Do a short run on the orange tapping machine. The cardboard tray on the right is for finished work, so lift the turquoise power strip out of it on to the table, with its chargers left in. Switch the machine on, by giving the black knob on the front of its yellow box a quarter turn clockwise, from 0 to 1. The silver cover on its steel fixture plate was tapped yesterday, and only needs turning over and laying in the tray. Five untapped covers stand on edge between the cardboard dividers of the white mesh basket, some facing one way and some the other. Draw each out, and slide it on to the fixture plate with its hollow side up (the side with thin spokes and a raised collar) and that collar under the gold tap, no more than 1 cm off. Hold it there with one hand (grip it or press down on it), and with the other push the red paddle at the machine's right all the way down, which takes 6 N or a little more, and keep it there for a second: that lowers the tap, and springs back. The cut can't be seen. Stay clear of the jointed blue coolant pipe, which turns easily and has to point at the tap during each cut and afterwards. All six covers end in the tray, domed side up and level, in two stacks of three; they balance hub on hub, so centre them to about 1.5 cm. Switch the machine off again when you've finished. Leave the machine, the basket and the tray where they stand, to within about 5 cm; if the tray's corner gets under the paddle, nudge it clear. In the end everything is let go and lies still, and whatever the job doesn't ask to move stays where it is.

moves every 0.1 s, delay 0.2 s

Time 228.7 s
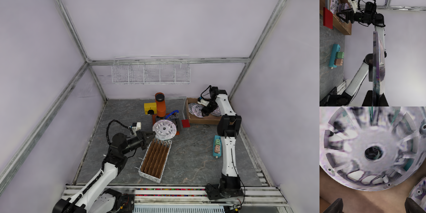C548 R591710415489599512577500564075 L492653339589502546500400503006

R499512502
R499508504
R500503506503500499500
R500499506503500499500
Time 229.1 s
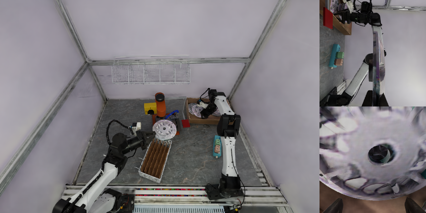C548 R590716413490599509577502563075 L492653339589502546500400503006

R500500504
R500501504
R500501503
R500501502
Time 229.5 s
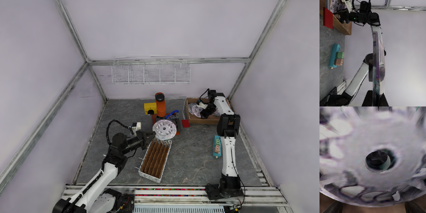C548 R590717414490599510577501563075 L492653339589502546500400503006

R499501503502500500500
R498501503503500501500
R497501504504500502500
R495501505504500503500
R494501507504500504500
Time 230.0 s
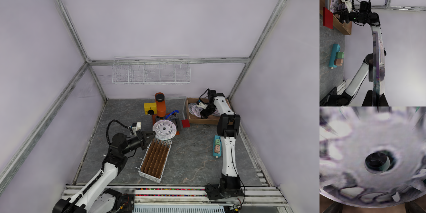C548 R590717414491599511577500563075 L492653339589502546500400503006

R493501507505500504500
R491501509506500505500
R490501510507500506500
R489501510507500507500
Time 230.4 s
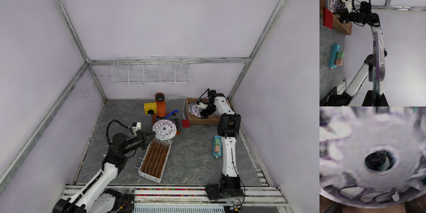C548 R590717414490599512578500563075 L492653339589502546500400503006

R488501511507499507500
R487501512507499507500
R486501513508499507500
R486501512508499507500
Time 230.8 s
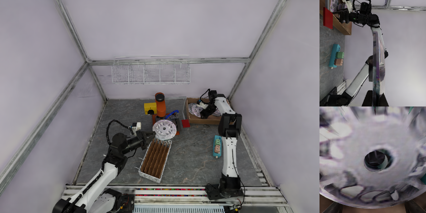C548 R590717415488598515578500563075 L492653339589502546500400503006

R486501512507499506500
R487501511506499506500
R487501510505499505500
R488501510505498505500
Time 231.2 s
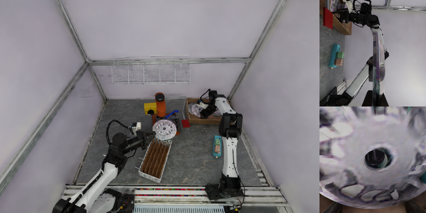C548 R590717416487598517578499562075 L492653339589502546500400503006

R488501510505498505500
R488501509505498505500
R489501509504498504500
R489501509504498504500
R489501509504498504500
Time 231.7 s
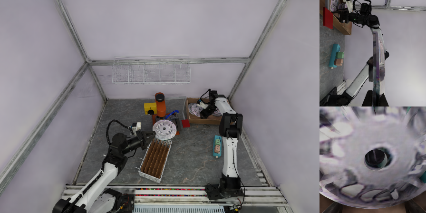C548 R589717416486597518578500562075 L492653339589502546500400503006

R490501508504498503500
R490501508503498503500
R490501508503498503500
R491501508503498503500
R490501508503498503500
R490501508503498503500
R490501508503498503500
R490501508503498503500
R490501508503498503500
R490501508503498503500
R490500508504498503500
R490499509504498503500
R489498509504498504500
R488497510504498504500
R488495510504498504500
R488493510504498504500
R488491510504498504500
R488490510504498504500
R488488510505498504500
R488486510505498504500
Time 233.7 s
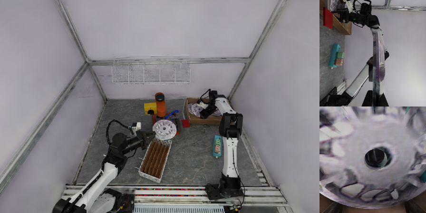C548 R589717416485597519579500562075 L492653339589502546500400503006

R488484510505498504500
R488483510505498504500
R488483510505497504500
R488483510505497504500
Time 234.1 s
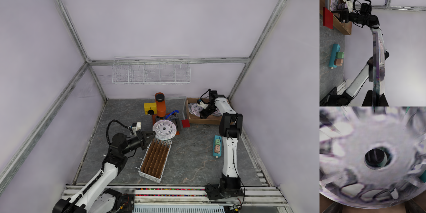C548 R589717416485597519579500561075 L492653339589502546500400503006

R489483510505497503500
R490484509505497503500
R490484508504497503500
R492486506504497502500
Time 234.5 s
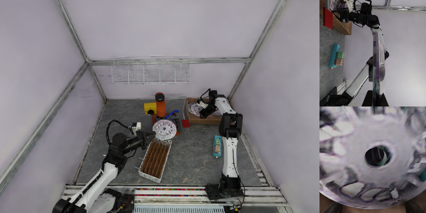C548 R588716417484597520579500561075 L492653339589502546500400503006

R495490505503498501500
R500494503
R504495503
R508495504
